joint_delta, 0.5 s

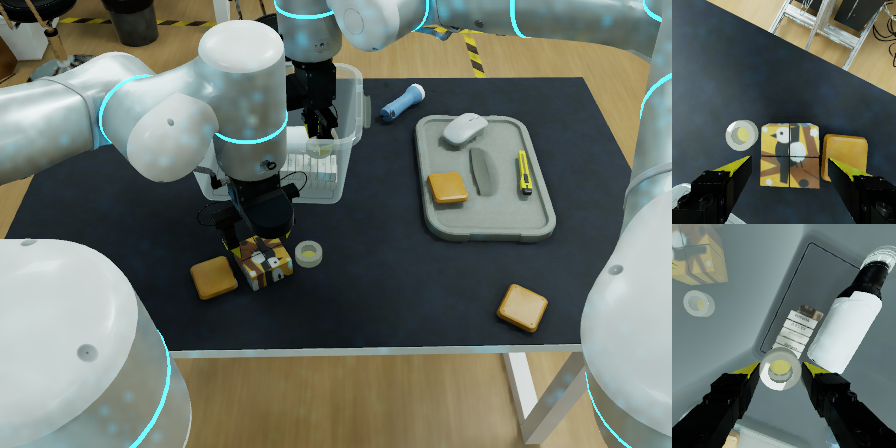R joints -114 25 -1 75 -71 15 24, 840 50 101, -5 0 -100, 93 38 -5, 48. L joints 89 66 13 115 99 10 12, 636 148 70, 0 0 -100, -48 88 0, 81. Camera 53 44 795, 65 -2 -76, -2 -100 1

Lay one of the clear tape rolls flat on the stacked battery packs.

R503490480492506519499456 L500500500500500500500501
